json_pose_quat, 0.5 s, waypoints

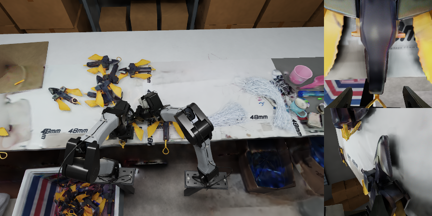R 304 166 45, 1 84 -54, 3 -54 -84, 0. L 183 197 48, -2 1 -100, 5 -100 -1, 73. Camera -154 -6 969, 49 1 -87, 4 -100 1
{"right": {"position": [0.304, 0.166, 0.045], "rotation": [0.478, -0.878, -0.011, -0.015], "gripper": 0.000}, "left": {"position": [0.183, 0.197, 0.048], "rotation": [0.006, -1.000, -0.025, 0.010], "gripper": 0.073}}

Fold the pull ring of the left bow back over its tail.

{"right": {"position": [0.296, 0.156, 0.018], "rotation": [0.449, -0.894, 0.005, -0.001]}, "left": {"position": [0.190, 0.197, 0.056], "rotation": [-0.002, -1.000, -0.022, 0.007], "gripper": 0.074}}
